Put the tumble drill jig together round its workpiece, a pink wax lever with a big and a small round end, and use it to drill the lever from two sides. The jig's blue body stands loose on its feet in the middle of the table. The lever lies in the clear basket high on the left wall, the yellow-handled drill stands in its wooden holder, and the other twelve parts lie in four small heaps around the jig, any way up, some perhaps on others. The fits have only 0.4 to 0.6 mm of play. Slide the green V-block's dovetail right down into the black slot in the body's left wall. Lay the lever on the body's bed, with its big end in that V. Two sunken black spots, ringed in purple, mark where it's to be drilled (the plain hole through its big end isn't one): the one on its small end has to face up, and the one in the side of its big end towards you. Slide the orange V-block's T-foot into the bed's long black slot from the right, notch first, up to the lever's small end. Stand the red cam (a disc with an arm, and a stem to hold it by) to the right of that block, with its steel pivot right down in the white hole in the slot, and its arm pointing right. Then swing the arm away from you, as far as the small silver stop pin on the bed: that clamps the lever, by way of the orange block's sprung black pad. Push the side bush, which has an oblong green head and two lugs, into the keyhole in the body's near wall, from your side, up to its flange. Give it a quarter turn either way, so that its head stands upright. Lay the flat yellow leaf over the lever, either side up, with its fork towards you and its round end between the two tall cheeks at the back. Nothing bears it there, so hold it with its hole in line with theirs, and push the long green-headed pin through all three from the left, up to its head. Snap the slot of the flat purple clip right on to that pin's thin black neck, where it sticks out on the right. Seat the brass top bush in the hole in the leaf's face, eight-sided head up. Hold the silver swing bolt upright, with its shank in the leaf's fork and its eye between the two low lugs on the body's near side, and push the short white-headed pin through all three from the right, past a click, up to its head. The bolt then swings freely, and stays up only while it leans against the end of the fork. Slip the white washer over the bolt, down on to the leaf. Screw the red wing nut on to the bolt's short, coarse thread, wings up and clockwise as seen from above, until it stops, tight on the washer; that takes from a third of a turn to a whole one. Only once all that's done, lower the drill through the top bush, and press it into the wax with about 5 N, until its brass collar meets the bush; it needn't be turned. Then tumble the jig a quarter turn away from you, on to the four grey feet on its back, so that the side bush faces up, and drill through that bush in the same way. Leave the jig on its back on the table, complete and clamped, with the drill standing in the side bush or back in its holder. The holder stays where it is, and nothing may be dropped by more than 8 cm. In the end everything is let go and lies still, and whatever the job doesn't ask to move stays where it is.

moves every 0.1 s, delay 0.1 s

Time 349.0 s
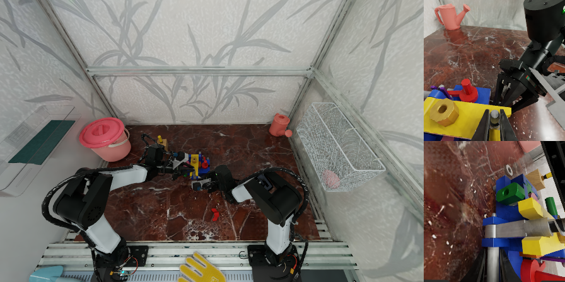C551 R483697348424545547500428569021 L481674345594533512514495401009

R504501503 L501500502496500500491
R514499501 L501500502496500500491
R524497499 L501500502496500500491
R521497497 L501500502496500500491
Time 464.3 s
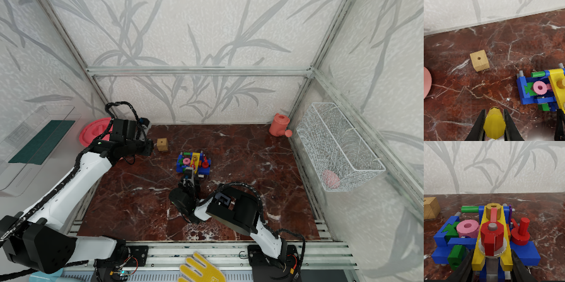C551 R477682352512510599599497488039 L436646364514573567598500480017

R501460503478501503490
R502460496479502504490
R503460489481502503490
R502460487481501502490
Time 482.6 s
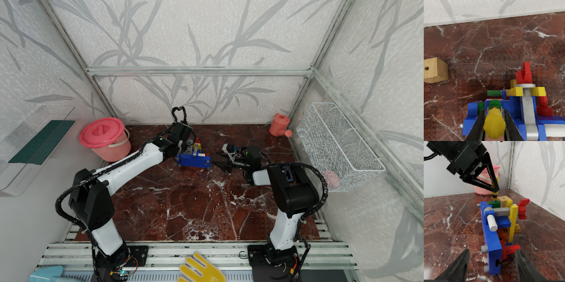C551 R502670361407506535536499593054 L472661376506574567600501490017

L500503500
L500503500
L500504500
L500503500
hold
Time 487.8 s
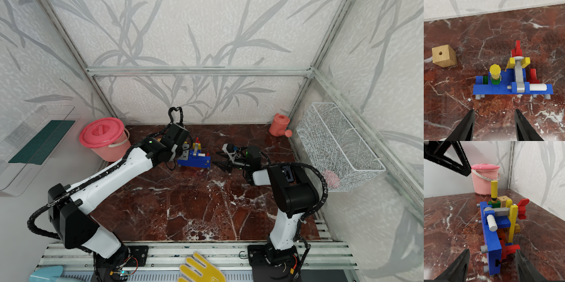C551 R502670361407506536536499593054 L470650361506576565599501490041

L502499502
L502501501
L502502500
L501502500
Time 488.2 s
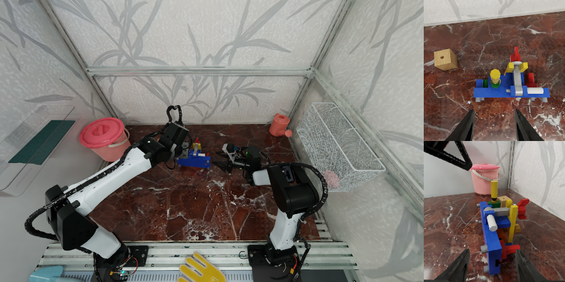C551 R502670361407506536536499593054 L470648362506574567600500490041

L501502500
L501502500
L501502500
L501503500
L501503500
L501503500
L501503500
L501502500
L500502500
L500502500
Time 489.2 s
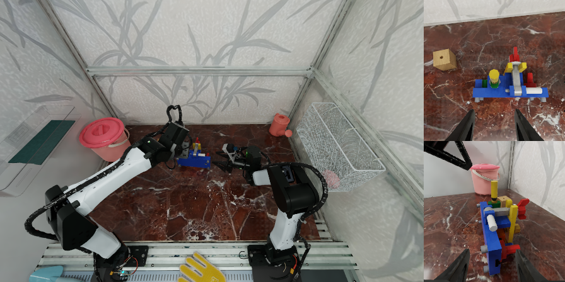C551 R502670361407506536536499593054 L470648362507574567599500490041

L500502500
L500502500
L500502500
L500502500
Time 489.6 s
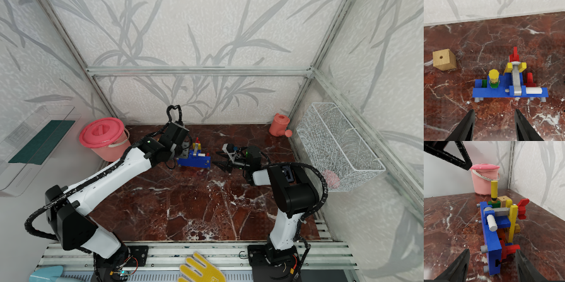C551 R502670361407506536536499593054 L470648362507574567599500490041

hold
hold
hold
hold
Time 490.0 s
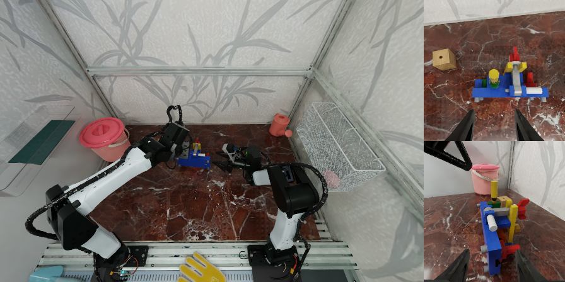C551 R502670361407506536536499593054 L470649362507574567599500490041

hold
hold
hold
hold
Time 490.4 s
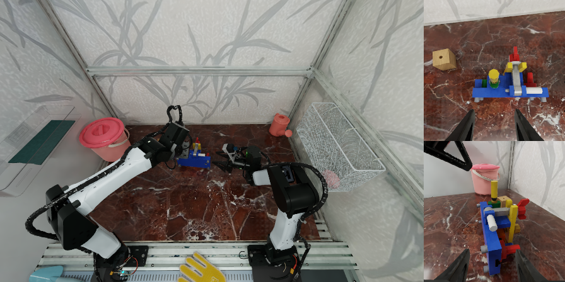C551 R502670361407506536536499593054 L470649362507574567599500490041

done
